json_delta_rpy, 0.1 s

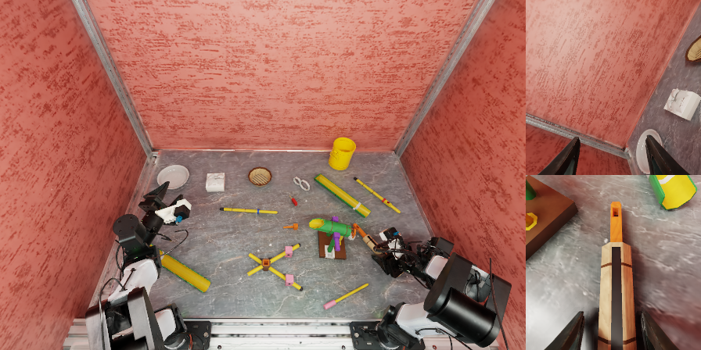R 243 -354 16, 60 39 -70, 53 -85 -2, 49. L 347 330 235, 95 -32 3, -13 -45 -89, 60. Camera -116 61 883, 63 -1 -77, 0 -100 1

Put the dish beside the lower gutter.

{"right": {"position": {"x": -4.0, "y": -3.4, "z": 11.0}, "rotation": {"roll": -0.2, "pitch": -0.2, "yaw": -0.1}}, "left": {"grip": 0.65}}
